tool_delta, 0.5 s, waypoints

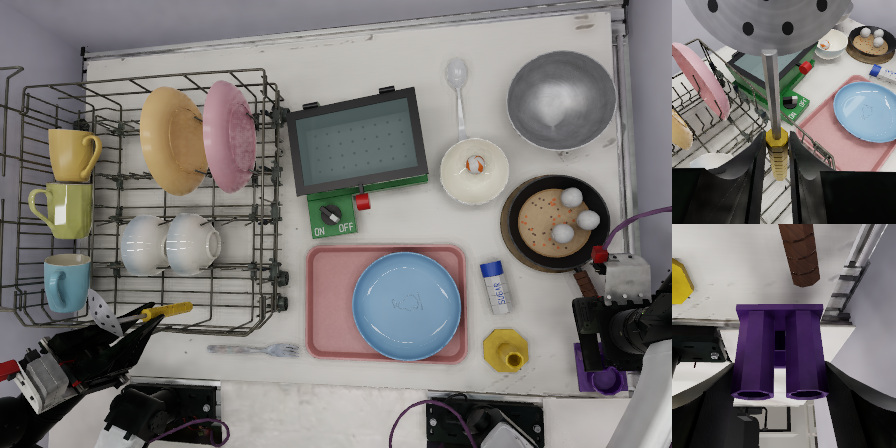R 279 761 -146, 1 99 -17, 100 0 8, 67. L -363 545 -75, 70 13 71, 71 1 -70, 16. Camera 876, -19 98 8, 98 19 0

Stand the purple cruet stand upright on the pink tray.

R497500500500499500459 L500500500500500500484
